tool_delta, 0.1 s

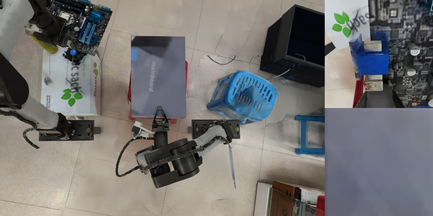R 50 771 83, -5 9 99, 0 -100 9, 58. L -319 703 335, -1 100 -1, 31 2 95, 27. Camera 808, 8 99 12, 100 -8 0

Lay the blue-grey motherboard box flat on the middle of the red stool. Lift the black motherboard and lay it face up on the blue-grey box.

R499493500500499499535 L500500500500500500473
